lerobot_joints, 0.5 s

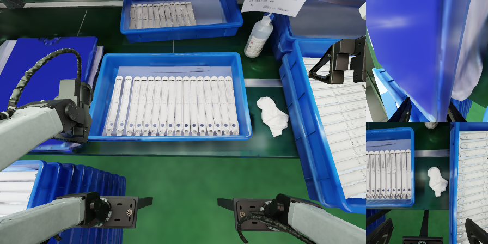R joints -13 76 97 -85 -7 -10, 270 -291 331, 45 2 -89, -1 -100 -3, 93. L joints 6 81 38 -37 -43 11, 221 390 93, 5 69 -72, 1 -72 -69, 45. Camera 55 3 588, 39 1 -92, 2 -100 -1
{"right_j1.pos": -12.8, "right_j2.pos": 76.5, "right_j3.pos": 97.2, "right_j4.pos": -84.8, "right_j5.pos": -6.9, "right_j6.pos": -10.4, "right_grip.pos": 100, "left_j1.pos": 6.2, "left_j2.pos": 81.0, "left_j3.pos": 38.3, "left_j4.pos": -37.2, "left_j5.pos": -42.8, "left_j6.pos": 10.5, "left_grip.pos": 48}

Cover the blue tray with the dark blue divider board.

{"right_j1.pos": -12.8, "right_j2.pos": 76.5, "right_j3.pos": 97.2, "right_j4.pos": -84.8, "right_j5.pos": -6.9, "right_j6.pos": -10.4, "right_grip.pos": 100, "left_j1.pos": 6.3, "left_j2.pos": 82.1, "left_j3.pos": 37.5, "left_j4.pos": -35.1, "left_j5.pos": -41.7, "left_j6.pos": 11.5, "left_grip.pos": 49}
